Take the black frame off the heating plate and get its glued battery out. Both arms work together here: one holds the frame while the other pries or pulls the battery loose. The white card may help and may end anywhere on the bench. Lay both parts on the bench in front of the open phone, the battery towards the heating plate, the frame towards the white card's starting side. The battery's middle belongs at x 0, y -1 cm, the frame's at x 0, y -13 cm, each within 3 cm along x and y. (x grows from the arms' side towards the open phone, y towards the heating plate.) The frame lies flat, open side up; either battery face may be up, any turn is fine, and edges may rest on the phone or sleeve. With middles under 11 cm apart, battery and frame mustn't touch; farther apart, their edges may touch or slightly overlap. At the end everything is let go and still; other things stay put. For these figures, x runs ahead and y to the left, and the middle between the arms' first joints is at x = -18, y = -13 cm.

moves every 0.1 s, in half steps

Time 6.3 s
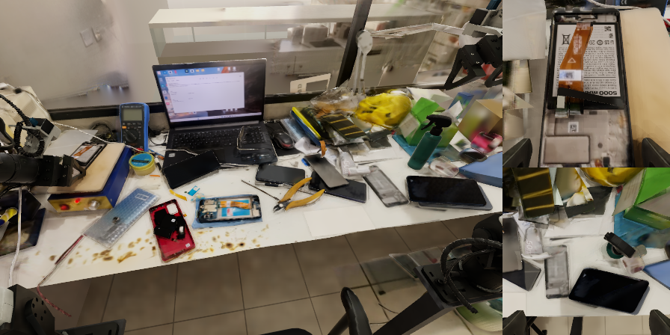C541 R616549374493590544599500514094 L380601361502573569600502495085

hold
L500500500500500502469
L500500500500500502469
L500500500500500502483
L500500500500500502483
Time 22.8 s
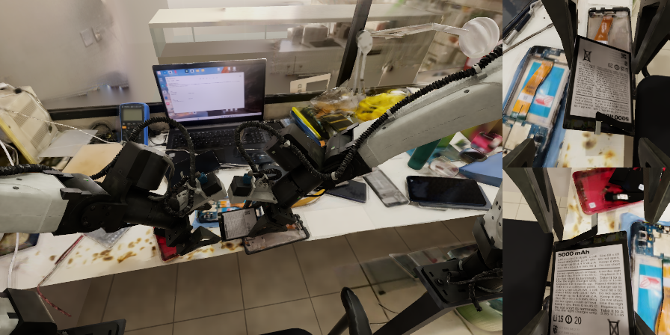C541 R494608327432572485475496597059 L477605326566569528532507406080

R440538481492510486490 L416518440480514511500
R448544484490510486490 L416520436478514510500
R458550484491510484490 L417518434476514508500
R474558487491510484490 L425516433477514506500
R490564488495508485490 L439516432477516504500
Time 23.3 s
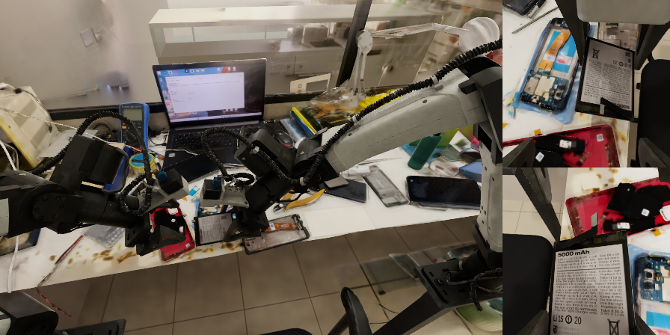C541 R482610325433573484477500597059 L461602324564571530533510406080

R504564491497506485490 L457518433475518504500
R503562492498506489490 L467518437475516502500
R503556494498504491490 L476512443478514500500
R501552494499504494490 L483506450480512496500
R501546494499504494490 L494504456480512496500
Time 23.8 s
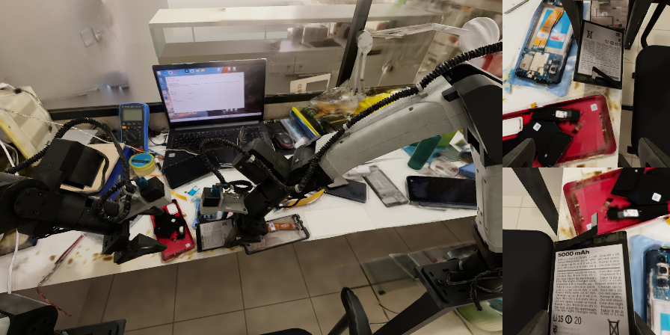C541 R483615325435574484478502598059 L454603320562574526530508405080

R503542494499504494490 L501504462481510494500
R503540492499504494514 L505502464483510495500
R503538492499504494500 L506502469483508495500
R503538492499504494496 L505502470483506495500
R505540493499504492488 L505500472483506495500
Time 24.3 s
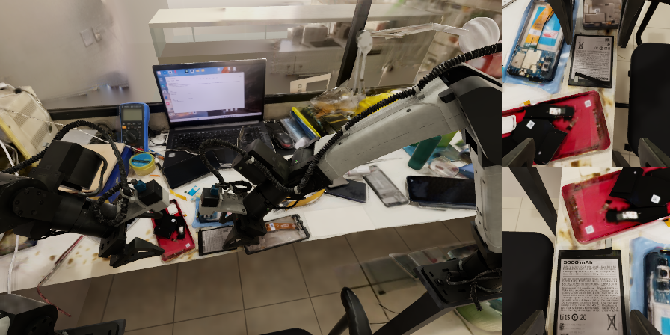C541 R482616325435574484479502598062 L453603318563574523528506404080

R507538493499502492494 L504500476485504495500
R509530496499502494500 L503500482489504496500
R508518499 L502502488492502499500
R508512499 L501502494
R510512500
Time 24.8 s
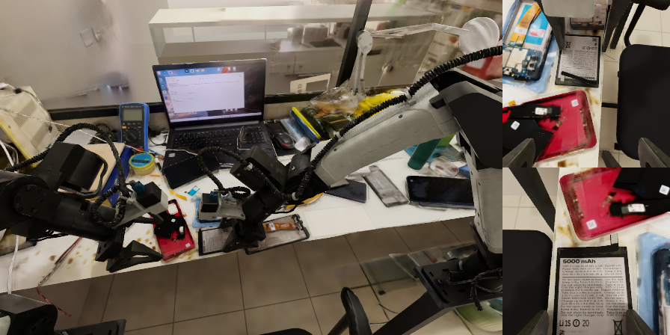C541 R482618324435575485480502598059 L454603315565574518526500404080

R511512498
R511512498
R511512498
R511512498499500494500
R511512498499500494516
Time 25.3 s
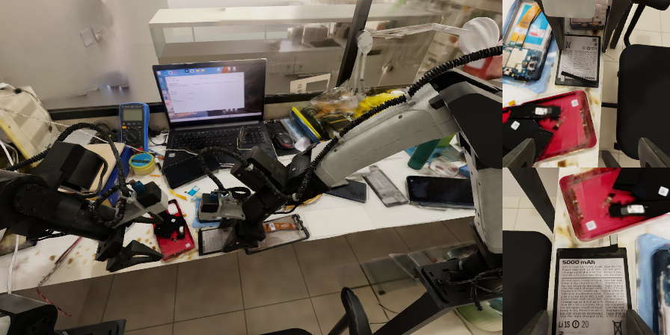C541 R481618324435574485479502598063 L454603315565574517526500404080

R511512498499500494516
R510512500499500494508
R510510502499502494500
R510510502499502494500
R510510502
R510494500
R510478500
R517450509
R523424520
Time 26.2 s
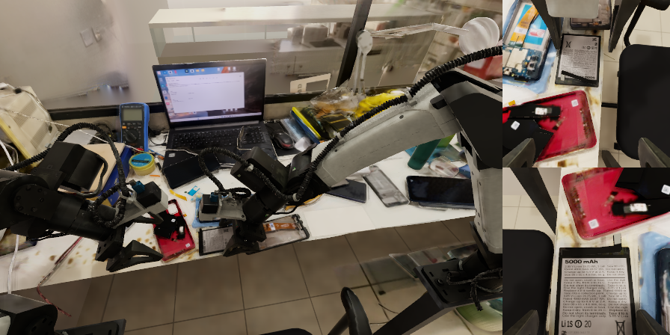C541 R483618324436576485479502598074 L454603315565574517526500404080

R524410523
R514394537
R496382542504498513500
R480370541504494521500
R471366535507492528500
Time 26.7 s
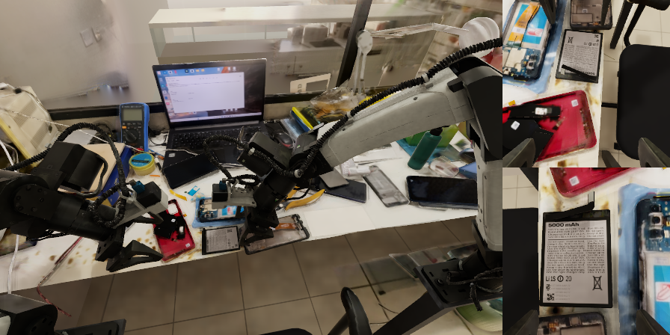C541 R491616330447584485484508598074 L454603315565574517526500404080

R468368529507490530500
R466378518506490532500
R463380514506490532500
R463380514506490532500
R461376515508492534500
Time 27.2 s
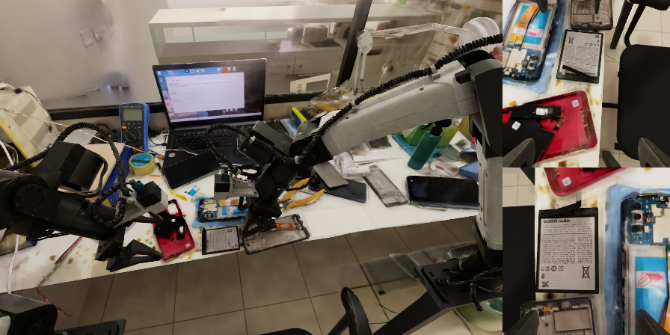C541 R493613333449584484484509598074 L454603316565574518526500404080

R460374519508492534500
R462374517508492534500
R460374519508492534500
R461380515508492534500
R459384511508492534500
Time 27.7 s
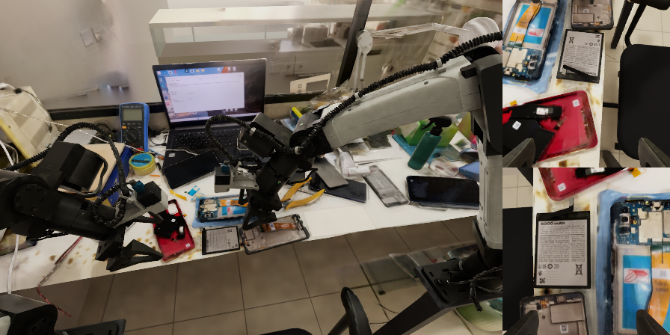C541 R493610335448584484484509598074 L454603316565574518526500404080

R460388507508492534500
R458388507508492534500
R458388508508492536500
R458388508508492536500
R462398509508492532500
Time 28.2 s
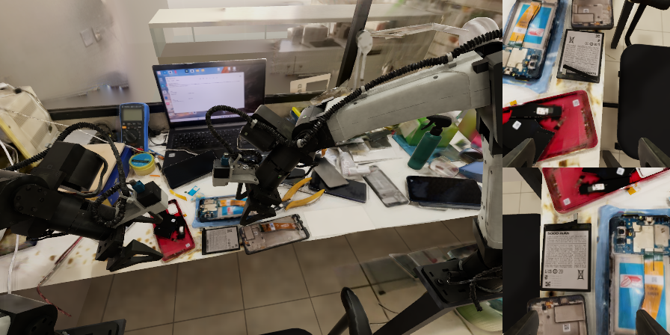C541 R491603335444581484482507598074 L454603316565574518526500404080

R470426507507494526500
R481464505505496515500
R492498501
R498510502
R500512502
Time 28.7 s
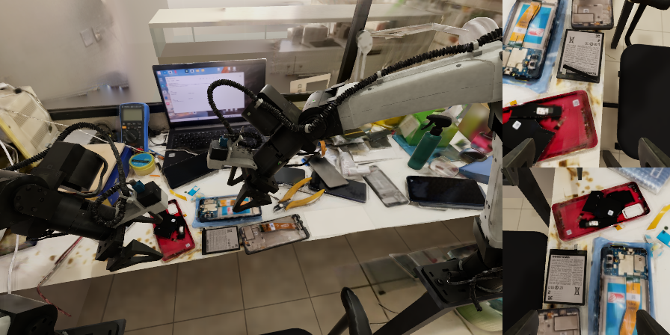C541 R488595336436575484479502598074 L454603316565574518527500404080

R500514500
R502514500
R502514500
R504514501
R504514501
R504514501
R504514501
R502514500
R504514501
R502512500
R502512500
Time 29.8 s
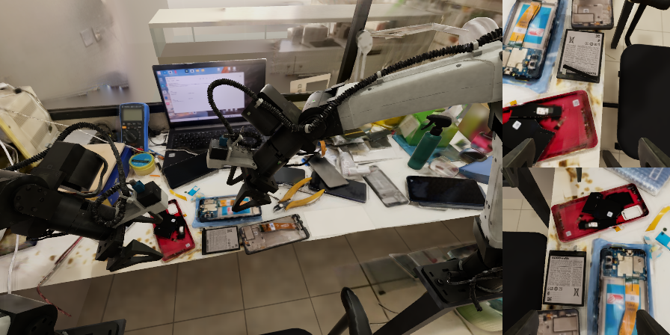C541 R487595336436575485479502598074 L454603316565574518527500404080

R502512500
R502510500
R502506500
hold
hold
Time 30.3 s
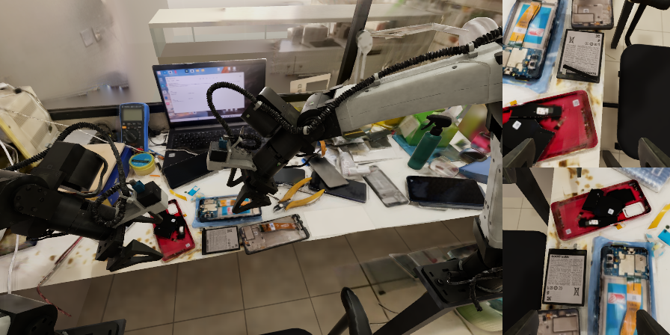C541 R487596336437576484479503598074 L454603316565574518527500404080

hold
hold
hold
hold
hold
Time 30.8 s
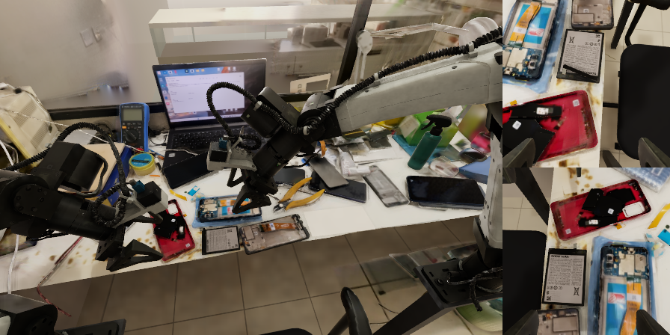C541 R487596336437576484479503598074 L454603316565574518527500404080

hold
hold
hold
hold
hold
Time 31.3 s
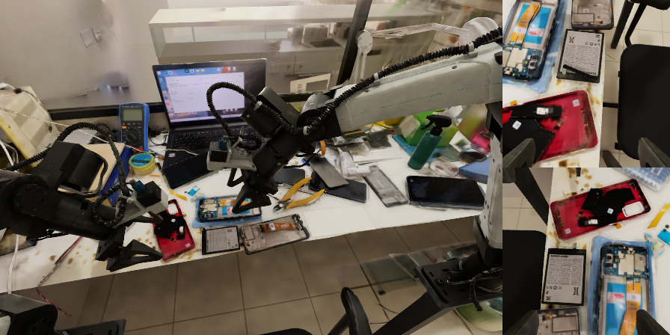C541 R487596336437576485479502598074 L454603316565574518527500404080

done
